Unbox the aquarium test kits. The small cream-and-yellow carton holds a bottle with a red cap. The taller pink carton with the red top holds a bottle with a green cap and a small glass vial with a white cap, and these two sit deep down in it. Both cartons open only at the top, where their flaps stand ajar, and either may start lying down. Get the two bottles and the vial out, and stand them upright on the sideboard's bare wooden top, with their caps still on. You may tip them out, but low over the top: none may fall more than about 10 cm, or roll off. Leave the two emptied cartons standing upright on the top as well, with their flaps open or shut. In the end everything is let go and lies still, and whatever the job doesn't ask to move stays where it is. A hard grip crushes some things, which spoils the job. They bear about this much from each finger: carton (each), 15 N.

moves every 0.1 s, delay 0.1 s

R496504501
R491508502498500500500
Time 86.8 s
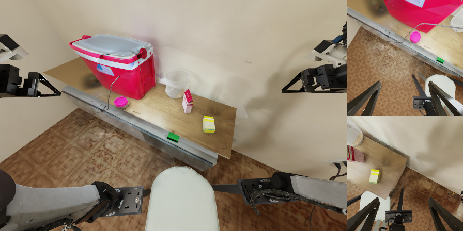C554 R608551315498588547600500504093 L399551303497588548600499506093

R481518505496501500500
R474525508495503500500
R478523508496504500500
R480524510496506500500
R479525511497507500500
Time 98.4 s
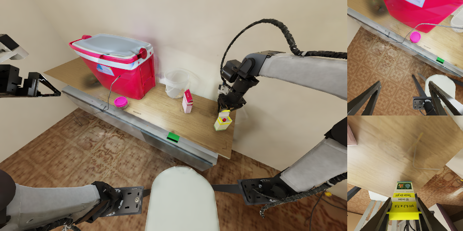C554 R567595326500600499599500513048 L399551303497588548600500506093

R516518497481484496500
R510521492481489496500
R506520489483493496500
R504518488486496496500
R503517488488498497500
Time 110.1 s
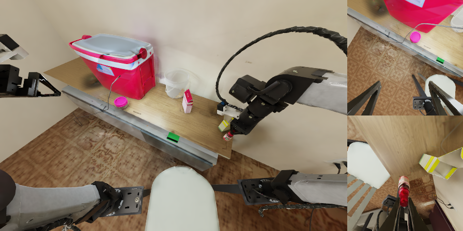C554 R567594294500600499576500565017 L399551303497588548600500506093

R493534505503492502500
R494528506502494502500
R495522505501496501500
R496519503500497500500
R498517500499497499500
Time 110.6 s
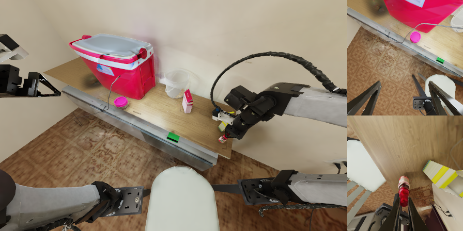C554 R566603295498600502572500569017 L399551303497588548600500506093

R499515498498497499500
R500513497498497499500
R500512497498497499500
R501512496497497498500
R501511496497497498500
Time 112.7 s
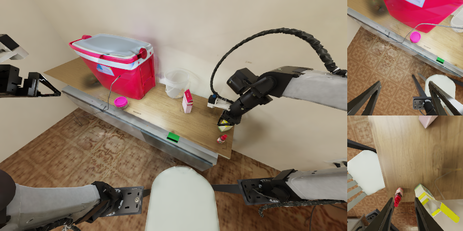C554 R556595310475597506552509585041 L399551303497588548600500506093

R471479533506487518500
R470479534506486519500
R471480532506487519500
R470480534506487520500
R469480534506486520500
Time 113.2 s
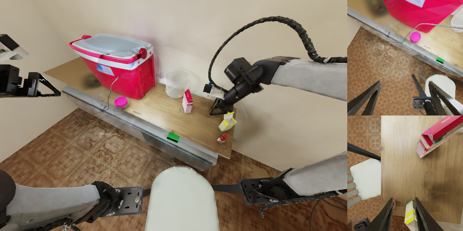C554 R547591322457590506537512592041 L399551303497588548600500506093

R471480532506487519500
R470481533506486520540
R470481533506485521540
R473482529506487519532
R473484529506486520512
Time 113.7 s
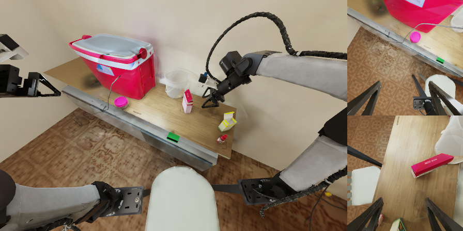C554 R538588336441580503520512597083 L399551303497588548600500506093

R473484528506485521507
R477484524505487519500
R480487520504488519500
R483488516503488518500
R483487517503488518500
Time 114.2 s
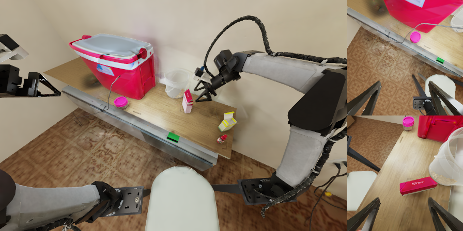C554 R529587346427568498504507600092 L399551303497588548600500506093

R487489511502491515500
R490491507501491514500
R491490505501492513500
R491489508501492513500
R493492507500493511500
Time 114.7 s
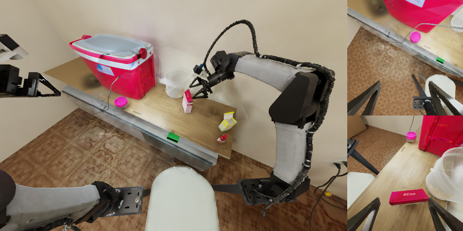C554 R525587352419559492492502600092 L399551303497588548600500506093

R495493504500495510500
R496493503499495510500
R496493503499495510500
R497495503499496508500
R499498501498498506500
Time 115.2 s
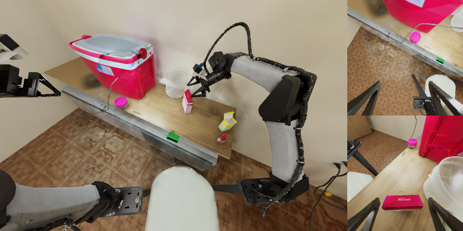C554 R522587355416553488486499599092 L399551303497588548600500506093

R500495499498499505500
R500493499498499505500
R500494499498499505500
R501494499498499505500
R501494499497499505500
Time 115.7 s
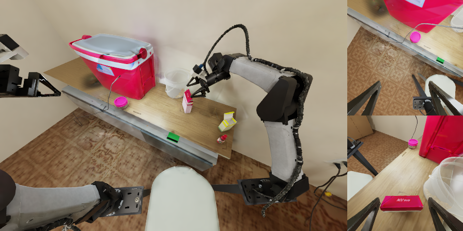C554 R522587355415552487484499599092 L399551303497588548600500506093

R501495500498500504500
R500497500498500503500
hold
hold
hold
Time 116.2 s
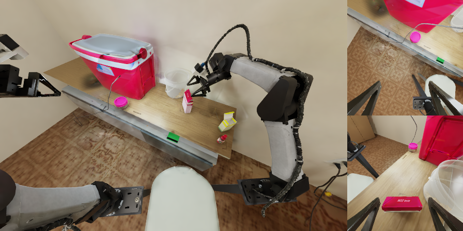C554 R522586355413548486484499599092 L399551303497588548600500506093

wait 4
R498505500501500500500
R496510499502499500500
R496515498
R498516498
R498510498
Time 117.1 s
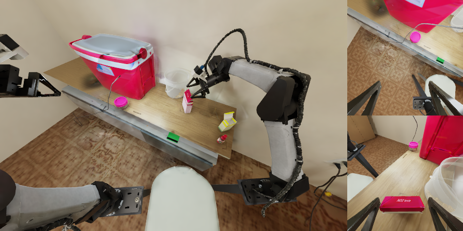C554 R522590354413548486484500599092 L399551303497588548600500506093

R498507498
R498504498
R498502498
R498498498502500500500
R498496498
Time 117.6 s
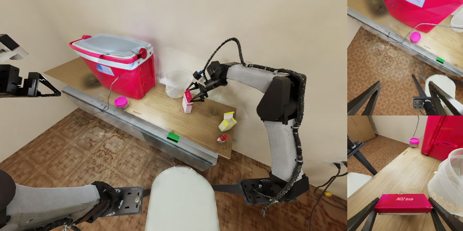C554 R522595354413548485484501599092 L399551303497588548600500506093

R498496497
R498496496
R498494496
R498493497
R498492497502499500495
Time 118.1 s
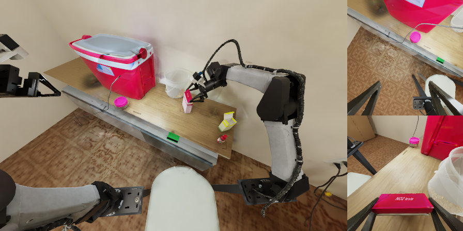C554 R522596354413548485484502599092 L399551303497588548600500506093

R498491497502499500495
R498492497502499500495
R499492497502499500495
R499492498502499500495
R500493498502500500495
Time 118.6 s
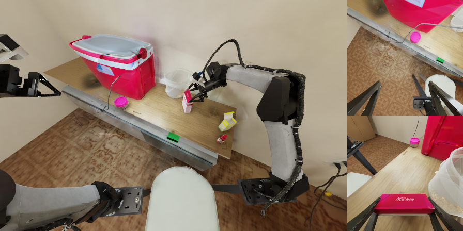C554 R522596354413548485484501599085 L399551303497588548600500506093

R500494499502500500495
R501495500502500500495
R501497502
R501501502
R501501502
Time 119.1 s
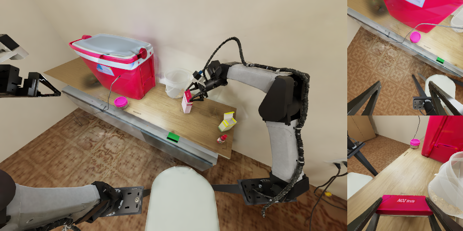C554 R522594353413548485483500599080 L399551303497588548600500506093

R501498502
R501495502
R500494502
R500494503
R500496502
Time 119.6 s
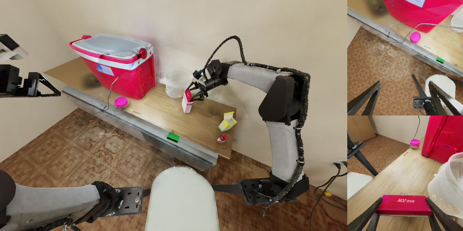C554 R522593353413548485483500599080 L399551303497588548600500506093

R500497502
R501499502
R500499502
R500499502
R500499502
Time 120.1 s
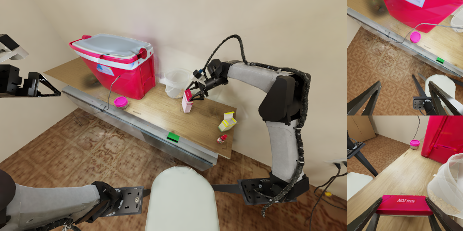C554 R522592353414548485483500599080 L399551303497588548600500506093

R500500502
hold
hold
R501502501
R501502500
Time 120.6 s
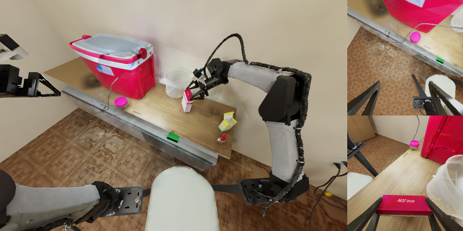C554 R522592353413548485483499599080 L399551303497588548600500506093

R501503500
R501503500
R501503500
R501503500
R500503500
R500503500
R500503500
R500503500
R500503500
R500503500
R500503500
R500502500
R500502500
R500502500
R501502500499502499500
R502502500499504498500
R504501500500509495500
R506493501501513493500
R510487503502519489500
R510487504502523488500
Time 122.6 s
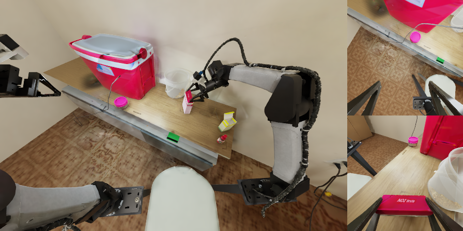C554 R523594352414551490490502599080 L399551303497588548600500506093

R509488505501525487500
R508488507501526487500
R508488509500526487500
R510488509500527487500
R512488509499528487500
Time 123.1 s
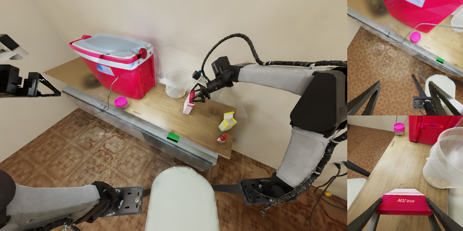C554 R526593351424565510516503599080 L399551303497588548600500506093

R513487508499528487500
R513487508499528488500
R514487507498528488500
R514486505497528489500
R516485505496528489500
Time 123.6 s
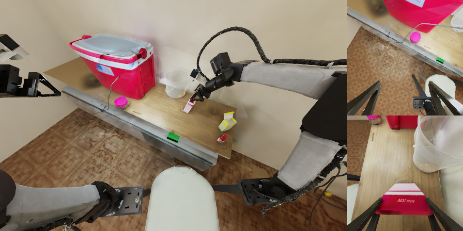C554 R529593353442577527545503589080 L399551303497588548600500506093

R517485506496529490500
R518485506496530490500
R517485506497530492500
R516485506497529494500
R516486507498529495500
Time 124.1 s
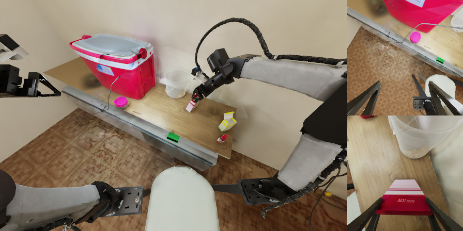C554 R534592353463586535571502571080 L399551303497588548600500506093

R516488507497530496500
R515491507497530496500
R514494506496530496500
R515497505496529496500
R515496505496529496500
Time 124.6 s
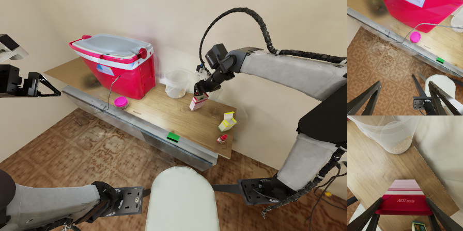C554 R539589354479590538590502544080 L399551303497588548600500506093

R516495504496528497500
R514494505497525498500
R514495503498522498500
R512496503499517498500
R512496504499517497500
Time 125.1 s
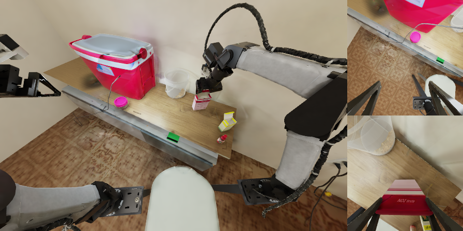C554 R543589354492593535598502518080 L399551303497588548600500506093

R513495505498519497500
R511495506500515498500
R511496504500513498500
R510496502500510497500
R508495504501508498500
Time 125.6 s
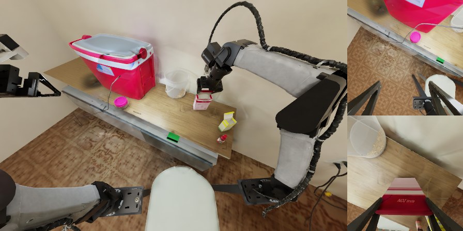C554 R545589354497595531600502503080 L399551303497588548600500506093

R507495505502506498500
R507496505503505498500
R506495506503504498500
R505495506504503498500
R504495506503502498500
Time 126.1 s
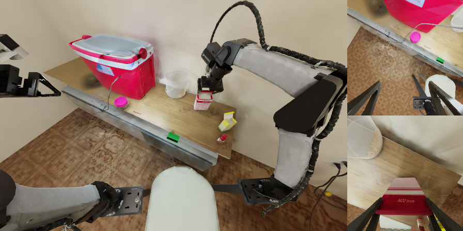C554 R546589354499595530600501498080 L399551303497588548600500506093

R503496505503501498500
R501497504
hold
hold
hold
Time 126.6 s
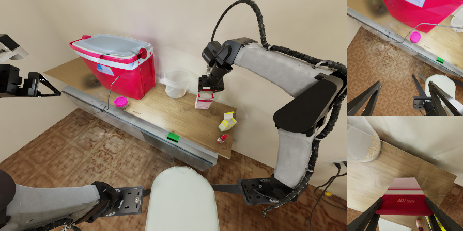C554 R547588355502594533600499497080 L399551303497588548600500506093

hold
hold
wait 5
R499500497500501500500
R499500496502503500500
R502500493505508500500
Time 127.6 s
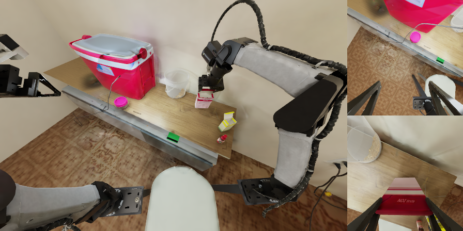C554 R547588356502594533600500496080 L399551303497588548600500506093

R505496489509512499500
R505485487516517499500
R504480486519520499500
R504482490522522498500
R506484493523524498500
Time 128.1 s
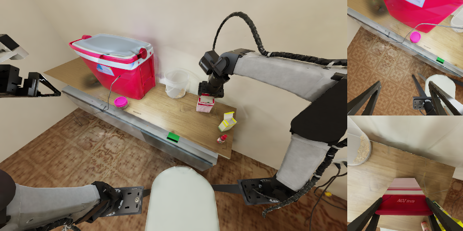C554 R548592350512591540598496481080 L399551303497588548600500506093

R507486494522524497500
R507488492521524497500
R504491488518520497500
R501493483515517497500
R497497478510512498500
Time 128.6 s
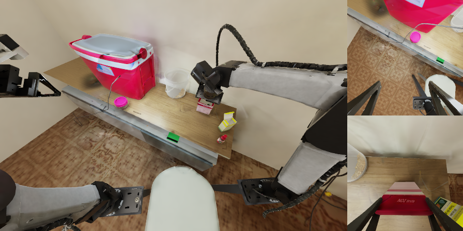C554 R548593346528580553590497457080 L399551303497588548600500506093

R494500474507508498500
R491503470506505498500
R489505466505503498500
R486508463508502495500
R486510462510502494500
